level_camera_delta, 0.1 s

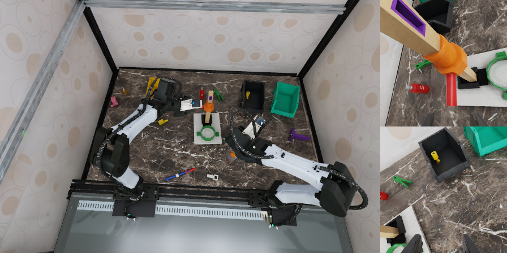R 237 811 413, 26 54 80, 83 30 -47, 41. L 8 789 519, 72 61 33, 2 47 -88, 37. Camera 978, 0 89 47, 100 0 0

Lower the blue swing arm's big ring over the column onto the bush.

R546518483489526502499 L498497496501502499501
